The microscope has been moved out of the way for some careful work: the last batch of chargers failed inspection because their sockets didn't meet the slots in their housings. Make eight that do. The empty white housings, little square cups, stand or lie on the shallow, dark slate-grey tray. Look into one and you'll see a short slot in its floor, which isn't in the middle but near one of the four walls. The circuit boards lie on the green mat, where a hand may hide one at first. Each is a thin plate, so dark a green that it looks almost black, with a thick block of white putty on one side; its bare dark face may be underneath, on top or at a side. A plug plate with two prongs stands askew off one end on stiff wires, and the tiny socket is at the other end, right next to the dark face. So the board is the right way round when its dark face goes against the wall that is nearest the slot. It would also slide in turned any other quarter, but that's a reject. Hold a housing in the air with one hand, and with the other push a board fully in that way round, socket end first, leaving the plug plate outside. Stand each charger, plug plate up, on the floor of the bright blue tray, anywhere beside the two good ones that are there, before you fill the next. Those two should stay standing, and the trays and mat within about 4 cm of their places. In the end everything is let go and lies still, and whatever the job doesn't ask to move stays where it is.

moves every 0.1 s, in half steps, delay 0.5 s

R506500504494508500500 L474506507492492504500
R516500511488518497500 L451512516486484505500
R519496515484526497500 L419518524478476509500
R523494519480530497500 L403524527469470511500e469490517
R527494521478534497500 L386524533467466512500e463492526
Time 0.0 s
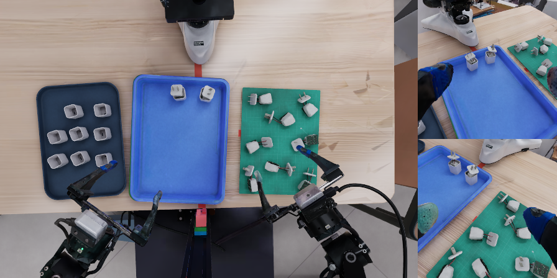C592 R536636237450541576581493558094e568596147 L470626232555523580583496444095e434595139

R527490525478536497500 L388524533467468514500
R527490523478536497500 L382522538467468514500
R525488523480534497500 L384520541469468515500
R519490521480532499500 L390516541473468515500
R515490521482530499500 L402512539475472513500
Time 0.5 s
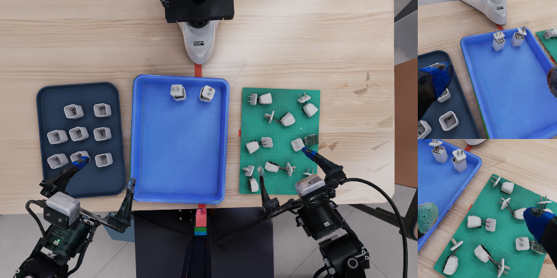C592 R541638238467557575592499540094e565599147 L450633236535547581594490466095e430594142

R513492519486524499500 L424508534480478509500
R509492516490520500500 L436504531486484507500
R509496512490516500500 L455500524490488506500
R505496512492514502500 L461500518492488506500
R504496510496508500500 L481496515496496502500
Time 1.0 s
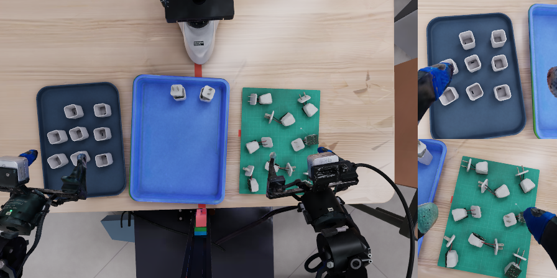C592 R548638242492574567599500511094e562605154 L422641242505572569600496497095e422594152

R500498506 L494496510
L500496506
L504500502
L504500502
L504498502
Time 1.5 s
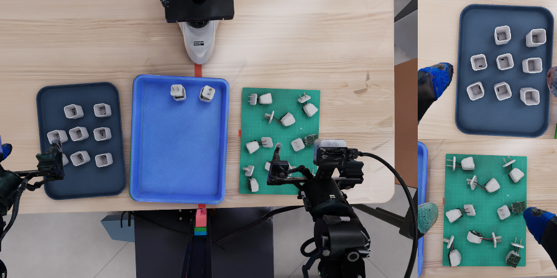C592 R550637244501579561600499499094e561609161 L410642246494579561600501509095e418594160

hold
hold
hold
hold
R508516494497492488482 L521510487508498502487
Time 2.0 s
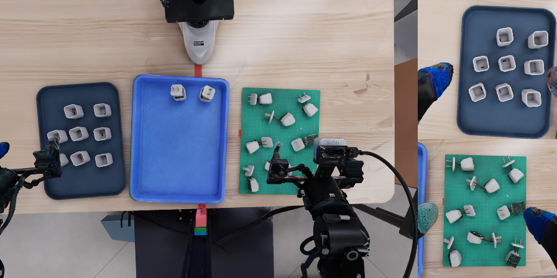C592 R550637244501579561600500499094e561609162 L410642247494579561600500509095e417594161

R515534487495482476482 L539520472514494503487
R521558479490468461469 L569550447518492501480
R523576473484462453478 L581572432522490499486
R523584475484462451468 L590586424522492497480
R521584477484462451479 L586590426520490497486
R517574481486468457482 L567578441516490497488
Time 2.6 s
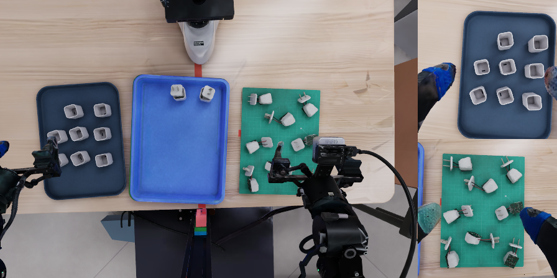C592 R551639244504579561600492503078e562609162 L412642246491575566599503510083e421595157

R513564489488472465492 L550570452512490497494
R510544500493478474495 L529554473510490498500
R510536504493482480500 L519548485508492498500
R506520504496490490500 L510524496504496498500
R504506502 L504508500
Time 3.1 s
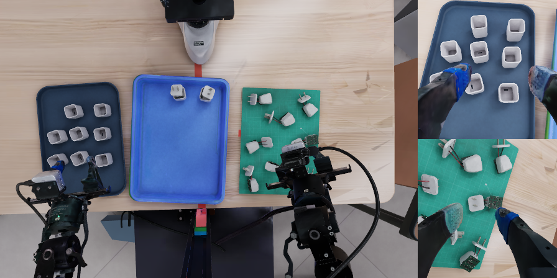C592 R557658239520581555583456535035e567606162 L430657234486558580599503515055e435601145

hold
hold
hold
R510514508502496506500 L502518508504498498500
R517528517503496512500 L501538516506498498500
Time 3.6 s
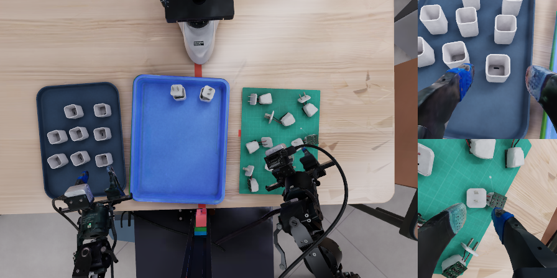C592 R558665239524580555571447546031e567607165 L434667230482554582598502520053e443605144

R523538515500500508500 L499550514
R519538517 L499544516
R509532514 L499532514
R502526508 L502524510
R500518504 L502516506500500500490
R498512504 L502512504500500500490
R498506502500500500487 L502504504502500500486
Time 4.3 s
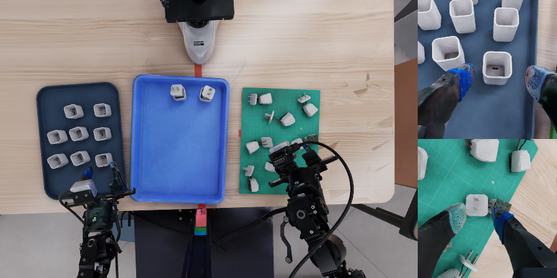C592 R561671243519580557573450547031e568607166 L433674232482552583598501521053e444608148

R496502502500500500487 L502502502502500500491
R496500500500500500492 L502500500500500500495
R496502500
R496502500
L502502498
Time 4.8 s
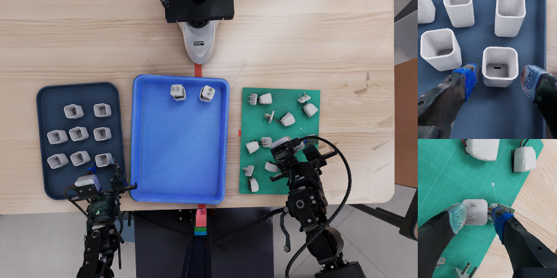C592 R562675244519580556573450547025e566608169 L433678234481552583598501521040e445610151

R500500500500500500483 L502502498500500500465
R500500500500500500483 L502500498500500500465
R500500500500500500494 L502500498500500500470
R500500500500500500495 L502500500500500500470
L502502500500500500470
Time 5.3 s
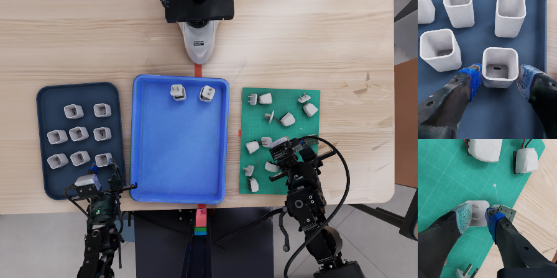C592 R561675244519581556573450547018e566609169 L433678234481552584598501521035e446611152

hold
hold
hold
hold
hold
R492478500500498504496 L504484500500502500490
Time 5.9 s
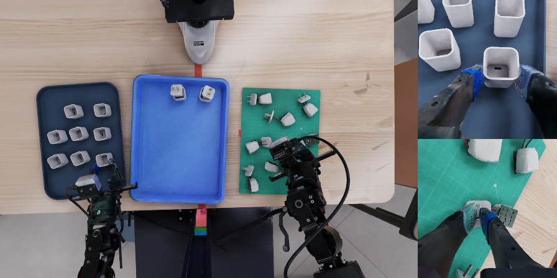C592 R561675244519581556573450547006e566608169 L433678234481551584598501522031e446610151

R484458499500498506496 L510468502500504500490
R460436500499490518496 L522456503504516498490
R446428495495486528496 L526458501506526500490
R426418494494482536496 L542458502506538500490
R414414494494480540496 L556458507506546500490
R404416493494478540496 L564458509508550500490
R404420493494478540496 L566462509510550500490
R400424493494478540496 L568466511510548498490
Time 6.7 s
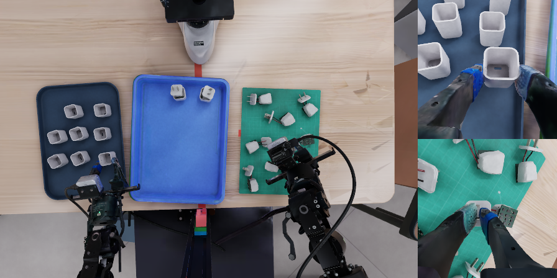C592 R553666243505584554576462553006e568607167 L439671235490549586599498512031e443608149

R400422497496480540495 L569466515510548498490
R392426495494480542495 L569464521514548499490
R390430495494480542495 L569464523514548499490
R390436493494478542495 L569468521514548499490
R390440491494478542495 L567470523514546499490
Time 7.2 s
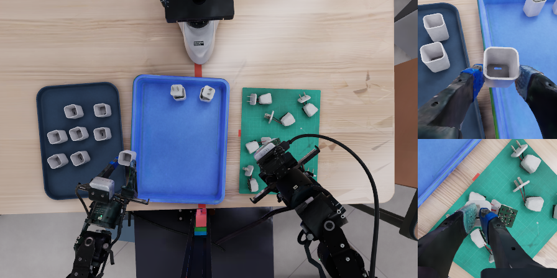C592 R529648240465583543573496568006e569606169 L457663236528545585596495471031e436605150

R408456494494482534495 L559476523512542499490
R422468494495486528495 L553476523512536499490
R440482495495490522495 L541480522510528500490
R450488496495490518495 L535482520508524500490e488500549
R468502498495494512495 L529486517508520498490e486496547
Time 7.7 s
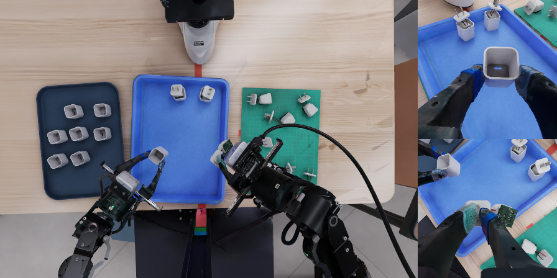C592 R502631238430566529557526578006e563611176 L478656238564535569574496433031e432606158

R480510501498496510495 L521488515508518500490
R492512500500498506495 L503494514504508502490
R498506500 L496494510
L494498504
L494500504
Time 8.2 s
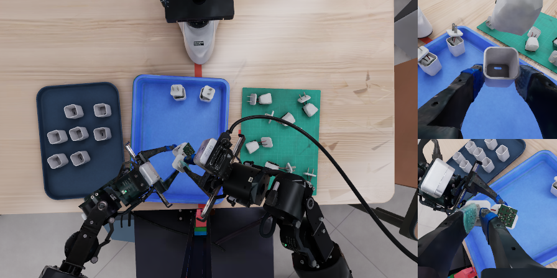C592 R487627237418553519544538581006e556614181 L491652240581530551554498416031e431609168

L494500504
L494500504
L496500502
L496500502
hold
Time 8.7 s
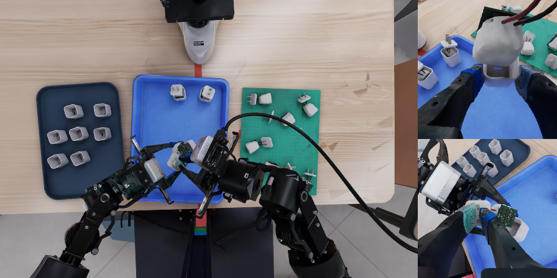C592 R486628237416551519542539582006e555614181 L491651242582529549551500414031e430608172

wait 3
R502508500496498500495
R506516500
R508520500494500502495
R508514500
R506512500
R506510502e516494507
R508510500e518492505
R506512496
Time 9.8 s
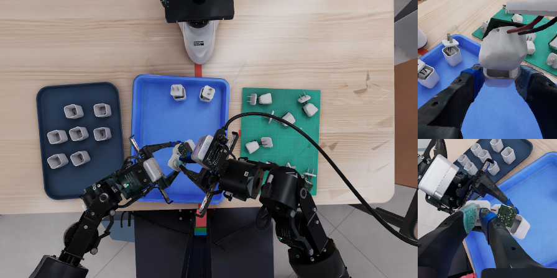C592 R486630237415550517541542581006e556614181 L491651242582530549551500414031e430608172

R504506490
R505504484
R505506482
R504506494490500500495
R506508502482500503496e511494519
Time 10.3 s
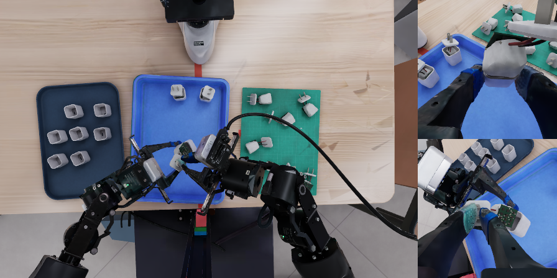C592 R487632237415549516540543581006e557614181 L491652242582530549551500414031e430608172

R506510510478502505496e509494526
R507512512478502503496 L500498502
R507512514478502503496
R507514514478502501496
R509518516480502499496
